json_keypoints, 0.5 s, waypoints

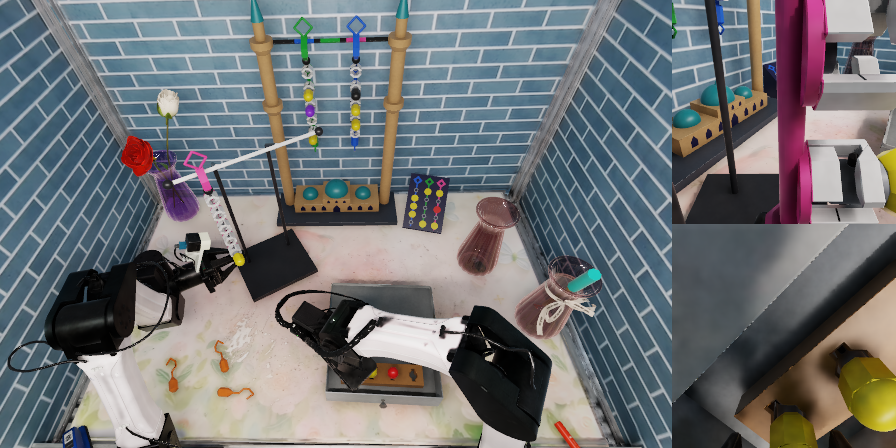R 178 -42 54, 9 -4 -99, -74 -68 -4, 43. L 416 226 143, 48 -88 0, -88 -48 2, 20. Camera -89 -39 847, 65 3 -76, 1 -100 -3
{"right": {"points": [167.2, -36.3, 173.0, 201.0, -20.5, 54.8, 154.9, -62.8, 52.5]}, "left": {"points": [358.8, 331.9, 143.8, 398.5, 216.9, 143.6, 433.4, 235.9, 143.0]}}

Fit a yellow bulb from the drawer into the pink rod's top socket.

{"right": {"points": [167.2, -36.2, 164.2, 188.2, -33.5, 45.2, 167.0, -52.9, 44.5]}, "left": {"points": [359.0, 332.0, 143.6, 403.7, 219.7, 143.3, 428.6, 233.2, 142.8]}}
